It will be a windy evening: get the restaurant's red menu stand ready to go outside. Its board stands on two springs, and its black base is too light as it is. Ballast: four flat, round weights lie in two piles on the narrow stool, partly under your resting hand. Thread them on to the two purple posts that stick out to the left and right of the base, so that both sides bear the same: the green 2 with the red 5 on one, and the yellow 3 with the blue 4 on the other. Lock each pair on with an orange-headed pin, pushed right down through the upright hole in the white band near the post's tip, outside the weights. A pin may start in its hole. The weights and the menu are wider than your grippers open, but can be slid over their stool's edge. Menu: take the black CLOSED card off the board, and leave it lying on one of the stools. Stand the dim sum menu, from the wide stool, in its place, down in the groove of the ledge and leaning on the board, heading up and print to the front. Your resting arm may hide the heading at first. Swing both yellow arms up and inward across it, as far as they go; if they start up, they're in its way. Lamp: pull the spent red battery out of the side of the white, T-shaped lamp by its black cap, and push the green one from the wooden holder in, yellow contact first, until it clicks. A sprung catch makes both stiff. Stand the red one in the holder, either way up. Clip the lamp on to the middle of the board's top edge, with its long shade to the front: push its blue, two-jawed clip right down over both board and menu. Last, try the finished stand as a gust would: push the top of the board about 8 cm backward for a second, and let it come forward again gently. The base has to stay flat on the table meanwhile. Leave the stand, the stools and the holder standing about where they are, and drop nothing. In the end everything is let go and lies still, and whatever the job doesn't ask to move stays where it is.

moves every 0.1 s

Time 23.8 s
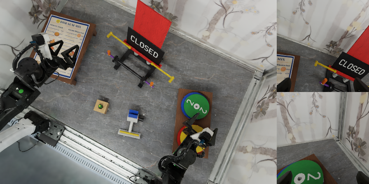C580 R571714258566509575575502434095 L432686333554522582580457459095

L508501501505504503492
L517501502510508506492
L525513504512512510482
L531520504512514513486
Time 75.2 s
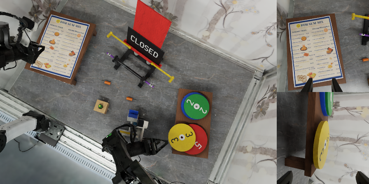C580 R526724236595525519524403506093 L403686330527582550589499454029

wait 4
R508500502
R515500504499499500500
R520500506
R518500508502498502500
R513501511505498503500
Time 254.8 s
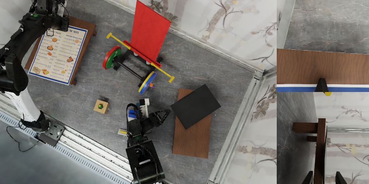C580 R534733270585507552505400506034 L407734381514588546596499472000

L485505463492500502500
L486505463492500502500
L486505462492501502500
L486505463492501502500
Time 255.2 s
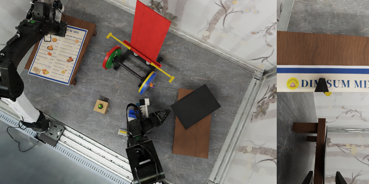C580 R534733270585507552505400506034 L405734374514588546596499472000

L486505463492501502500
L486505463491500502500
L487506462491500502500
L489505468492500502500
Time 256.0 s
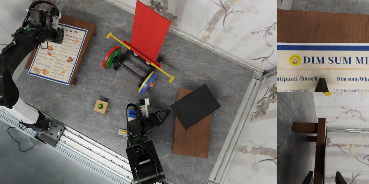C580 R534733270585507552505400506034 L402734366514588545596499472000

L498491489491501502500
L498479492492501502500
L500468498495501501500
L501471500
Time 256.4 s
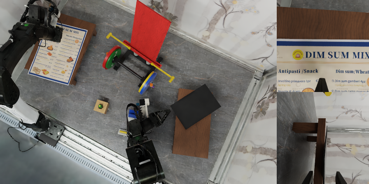C580 R534733270585507552505400506034 L402731365512591539596499473000

L500481498
L500492495
L500494496
L501492498
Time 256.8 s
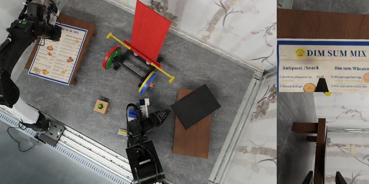C580 R534733270585507552505400506034 L402728364512592538596499473000

L501492500
L501492501
L501494501
L501496500
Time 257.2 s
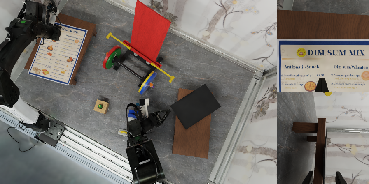C580 R534733270585507552505400506034 L402727364512592538596499472000

L501498500
L501497501
L501497501
L500498501
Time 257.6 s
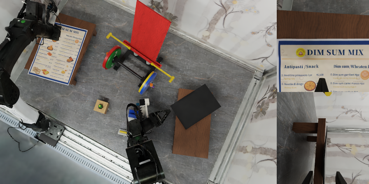C580 R534733270585507552505400506034 L402726364512592537596499472000

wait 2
L500503498493500502500
L501506495485500504500
L505507508483501505500
L506511515482501505500
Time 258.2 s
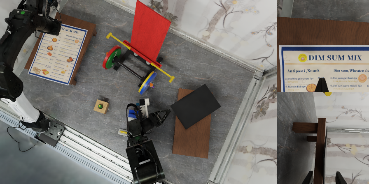C580 R534733270585507552505400506034 L403724369511594531596498472000

L509513520485501505500
L509512520488501505500
L505512507490501504500
L503515505491500504500
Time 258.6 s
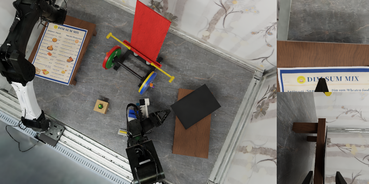C580 R534733270585507552505400506034 L407725379510596525595498470000

L501519503492500504500
L502520509494500503500
L501519503494500503500
L500520499495500503500
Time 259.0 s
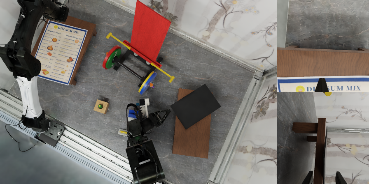C580 R534733270585507552505400506034 L408728383510597523595497470000

L499519497496500503500
L500520498497500503500
L500522500497500502500
L500519501497500502500
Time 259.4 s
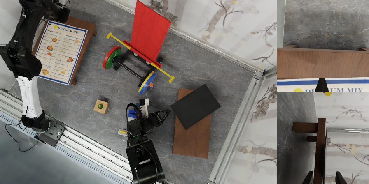C580 R534733270585507552505400506034 L408729383509597521595497470000

L500520500497500502500
L499521499497500503500
L499521499498500502500
L499520498498500502500
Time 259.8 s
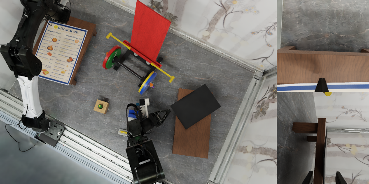C580 R534733270585507552505400506034 L408733383509598520595497470000

L499516498498500502500
L499508501
L499506501
L499506500
L499506500
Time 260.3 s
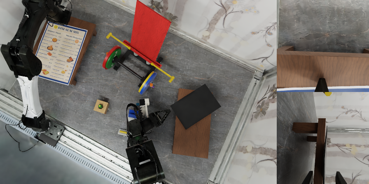C580 R534733270585507552505400506034 L408735383509598519595497470000

L499506500
L500506499
L500506498
L500506498
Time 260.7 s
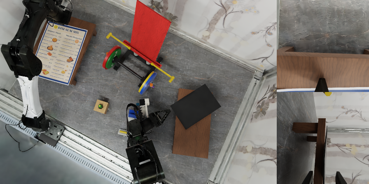C580 R534733270585507552505400506034 L408735383508598520595498470000

L499505499
L499505499
L499505499
L498505498500499500500
L496505497
L495505494
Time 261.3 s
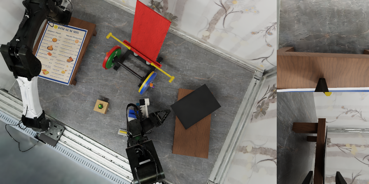C580 R534733270585507552505400506034 L408735383509597521595498470000

L494505490
L493506486
L493505482497499501500
L492506479495499501500
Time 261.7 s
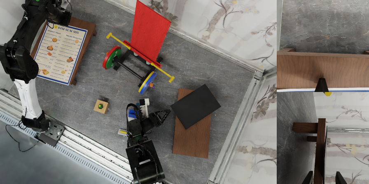C580 R534733270585507552505400506034 L408735383509596525595499470000

L491506475494499501500
L490506471492499501500
L489506469491499502500
L488506468491499502500
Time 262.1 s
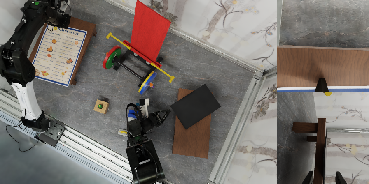C580 R534733270585507552505400506034 L408735380510596527595499469000

L487506468491499502500
L487506467491499502500
L486506468491499502500
L486506468491499502500
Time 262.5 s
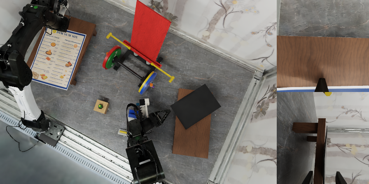C580 R534733270585507552505400506034 L407735376510596527595499469000

L485507468491499501500
L485507468491498501500
L485507468490498502500
L485507468490498502500
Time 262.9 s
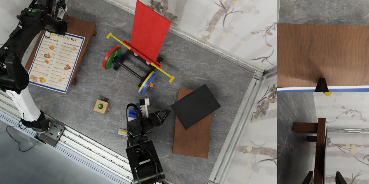C580 R534733270585507552505400506034 L405735372510596528595499469000

L486507469490498502500
L486507470490498502500
L486507470490499502500
L486507470490499502500
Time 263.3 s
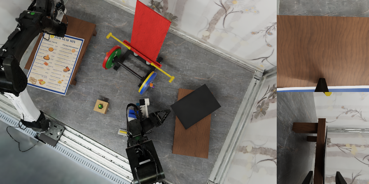C580 R534733270585507552505400506034 L404735369510596528595499469000

L486507469490498502500
L487507472490498502500
L488507475490498501500
L489507477490498501500
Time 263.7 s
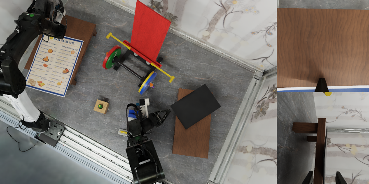C580 R534733270585507552505400506034 L404735368510596528595499469000

L489507477490498501500
L489507477490498502500
L489507477490498502500
L490507478490499502500
L491507481491499502500
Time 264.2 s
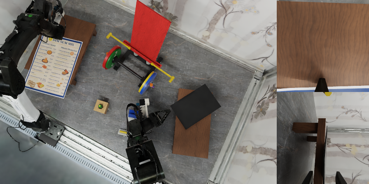C580 R534733270585507552505400506034 L402735366510596526595498469000

L494507483492499502500
L495506485493499502500
L495506485493499502500
L495506486493499502500
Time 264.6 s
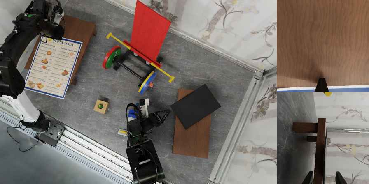C580 R534733270585507552505400506034 L402735365510596525595498470000

L496506487493500502500
L497506488494500502500
L497506489495500502500
L497506490495500501500
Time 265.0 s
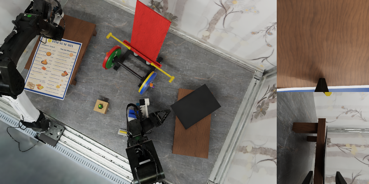C580 R534733270585507552505400506034 L402735364509597523595498470000

L498506491495500501500
L498506492496500501500
L498506493496500501500
L498506493496500501500
R496502500499497504500 L500504492494500501500
R492503501499494508500 L501503492492500502500
